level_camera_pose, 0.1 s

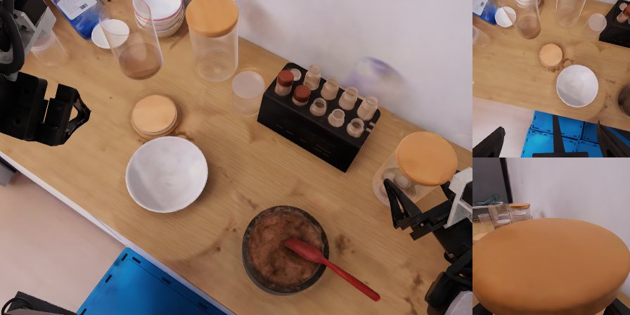R 283 570 233, -44 0 90, 90 1 44, 82. L -232 398 256, 18 87 46, 94 -2 -34, 92. Camera 703, 0 91 42, 100 0 0
R571643308456500590590501544082 L442599314518587546594498466092

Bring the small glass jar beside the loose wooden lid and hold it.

R561637308457500590590500543041
